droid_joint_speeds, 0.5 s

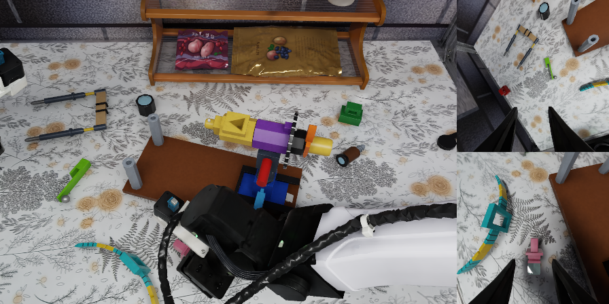R joints 65 95 46 -4 4 5, 180 44 38, 32 50 -80, 85 -53 0, 57. L joints 5 68 67 -61 1 46, 279 327 201, 47 3 -88, -58 -74 -33, 49. Camera -30 4 590, 59 -2 -81, -2 -100 1

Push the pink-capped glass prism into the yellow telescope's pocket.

[-0.01, 0.12, 0.03, 0.08, -0.01, -0.01, 0.40, 0.00, 0.00, 0.00, 0.00, 0.00, 0.00, 0.48]
